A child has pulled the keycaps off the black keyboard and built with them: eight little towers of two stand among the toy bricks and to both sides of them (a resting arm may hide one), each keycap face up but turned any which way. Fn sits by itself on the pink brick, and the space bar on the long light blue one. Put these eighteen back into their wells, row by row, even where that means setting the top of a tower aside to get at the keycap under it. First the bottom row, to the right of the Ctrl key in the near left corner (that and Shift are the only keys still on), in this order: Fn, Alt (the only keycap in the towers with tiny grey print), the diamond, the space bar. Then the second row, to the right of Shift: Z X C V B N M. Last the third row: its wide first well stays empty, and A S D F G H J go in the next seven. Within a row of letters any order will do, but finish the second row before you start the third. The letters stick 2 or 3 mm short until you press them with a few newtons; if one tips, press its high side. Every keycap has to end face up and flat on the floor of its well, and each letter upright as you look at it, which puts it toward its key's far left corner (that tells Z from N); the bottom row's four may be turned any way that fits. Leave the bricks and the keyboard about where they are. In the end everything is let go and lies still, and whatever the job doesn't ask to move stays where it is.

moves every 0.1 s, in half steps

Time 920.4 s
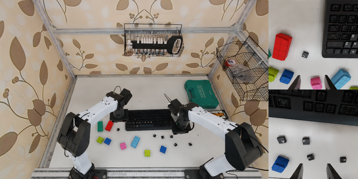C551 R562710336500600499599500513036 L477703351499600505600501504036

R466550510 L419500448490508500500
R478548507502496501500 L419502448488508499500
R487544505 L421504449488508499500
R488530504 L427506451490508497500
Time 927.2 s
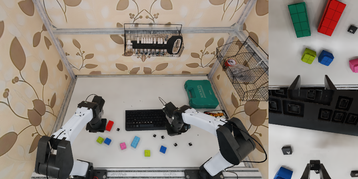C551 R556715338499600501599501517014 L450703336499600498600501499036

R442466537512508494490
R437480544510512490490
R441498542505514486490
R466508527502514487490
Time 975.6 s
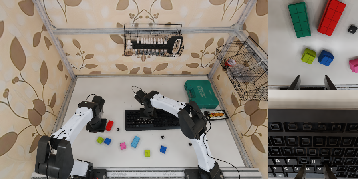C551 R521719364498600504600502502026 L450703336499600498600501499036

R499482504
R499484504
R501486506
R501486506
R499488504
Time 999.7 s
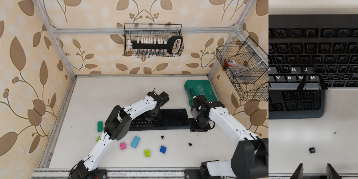C551 R586702336500600500600500499035 L528720362499600504600501503018

L491486506
L493486507
L493488507
L493492507
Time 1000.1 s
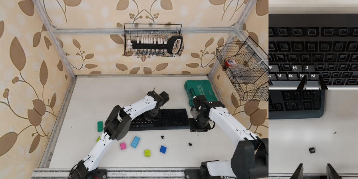C551 R586702336500600500600500499035 L528719362498600504600501503018

L493492507
L495494507
L497494505
L498494503
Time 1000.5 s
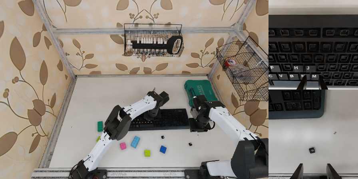C551 R586702336500600500600500499035 L527719362498600505600502503018

L499494502
L499494502
L500494500
L500494500
L500494500
L500496500
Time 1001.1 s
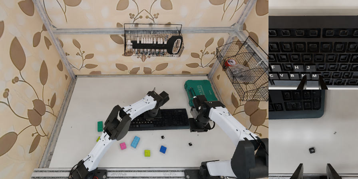C551 R586702336500600500600500499035 L527718362498600505600502503018

hold
hold
hold
hold
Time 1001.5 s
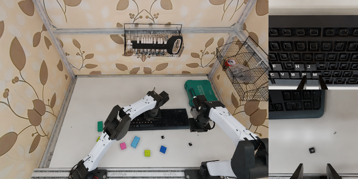C551 R586702336500600500600500499036 L527718362498600505600502503018

hold
hold
R501498496500512500500 L486482495500500500519
R500496490500526500500 L471462489499500502519
R499498484500534500500 L448450483498500499510
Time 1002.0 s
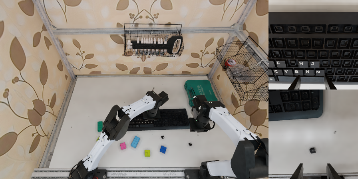C551 R586702336500600500600500493036 L525716361497600505600503503036

R498500479500538500500 L431446480
R497500473500538500500 L421456476
R497502473500538500500 L427470478498504499500
R496506475500538500500 L433482477498506496500
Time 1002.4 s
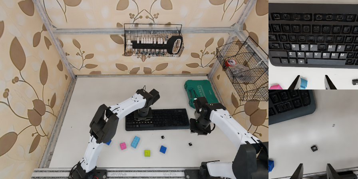C551 R587703333500600500597500475036 L511708357496600504600504505036

R493508475500538500500 L434488475497506498500
R493510478502538501500 L430488475498506496500
R493510483503538500500 L431486476496506495500
R493512485503538500500 L431488476496506495500
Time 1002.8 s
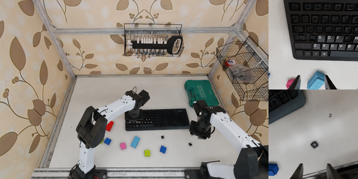C551 R586705329500600498591499457036 L497706352496600503600504504036

R492514487504538501500 L434490475496506495500
R494514488504538501500 L432494471496508495500
R494514491506538499500 L432496471496508495500
R493514495506536499500 L431496473496508495500
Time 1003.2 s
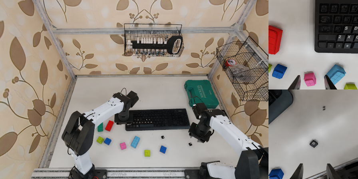C551 R586707326500600497581498442036 L483704348496600502600504504036

R493516495506538499500 L433496474496508495500
R495518497506536499500 L434498473496508495500
R497518498506538499500 L432500471493508495500
R496518499506538499500 L430500470493508495500
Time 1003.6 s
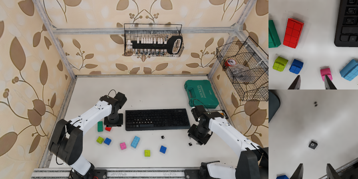C551 R586710325500600497571497430036 L472702344497600502600503504036

R496518499506538499500 L430502470493508495500
R496518502507536500500 L436504469493510495500
R496516502507534500500 L444504472493510495500
R495514504507530500500 L454506475492510497500
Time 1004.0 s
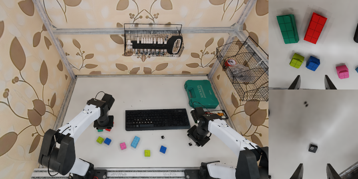C551 R586714324500600498556498417036 L458702340497600502600503504036

R497512505506526499500 L465506477492510497500
R497508505504518501500 L481506482492510497500
R498508503504518501500 L486506482492508497500
R497510500503520500500 L489508485492508497500
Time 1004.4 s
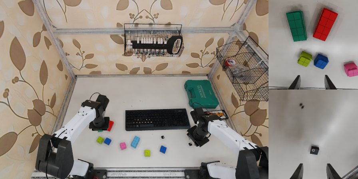C551 R585715325500600499547499412036 L453702338497600502600503502036

R498512499503520500500 L486508485491506496500
R497512500501520498500 L488508486491506496500
R497510500501518498500 L489508485493504495500
R497510500501516498500 L493508485493504495500
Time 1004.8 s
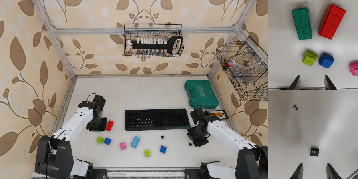C551 R585716325500600500538500408036 L450702337497600501600503501036

R498514499501520498500 L499506487493504495500
R500516497501528498500 L505504493493504495500
R498514499500522500500 L507504493493504495500
R500508500501514498500 L507504493493502495500
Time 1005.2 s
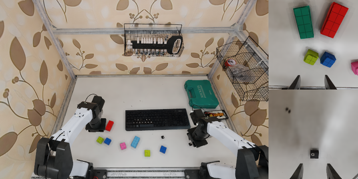C551 R585718325500600500528500404036 L449702337497600501600503500036

R500506500501506498500 L507504493493502495500
R498504499 L507504493493502495500
R500504497 L506504495493502495500
L504504498
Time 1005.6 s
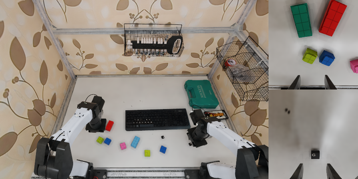C551 R585718325500600500526500403036 L449702336498600500600502499036

L503504500
L502504501
hold
hold
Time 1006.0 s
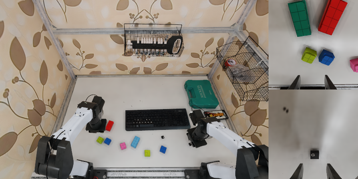C551 R585718324500600500526500403036 L450703335499600498600501499036

L500498503
L500498503
L500498503
L500498503
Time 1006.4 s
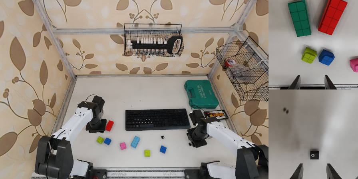C551 R585718324500600500526500403036 L450703335499600497600501499036

L499498504
L500498503
hold
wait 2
R500508500
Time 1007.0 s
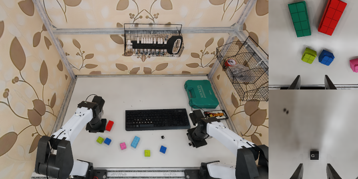C551 R585718324501600500526500403036 L450703336499600498600501499036

R500514500
R500518500
R500518503
R499518504
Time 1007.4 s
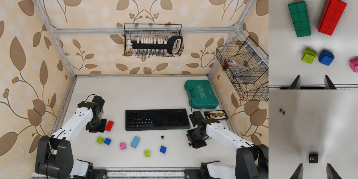C551 R585721324500600500526500403036 L450703336499600498600501499036

R499520504
R499520504
R500514503
R500508503
